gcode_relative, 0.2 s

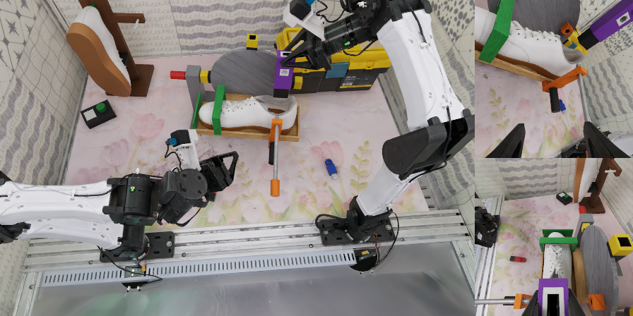R 301 -110 373, 13 83 -55, 99 -16 -1, 24. L 128 45 242, 73 -59 -35, -22 -69 69, 60. Camera -192 26 833, 48 -2 -88, -7 -100 -2

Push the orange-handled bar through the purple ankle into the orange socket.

T1 G91 G1 X0.0 Y0.0 Z0.0 A0.0 B0.0 C0.0 S0.0
T2 G91 G1 X-18.3 Y-12.0 Z-5.1 A-1.7 B0.7 C-1.8 S58.9
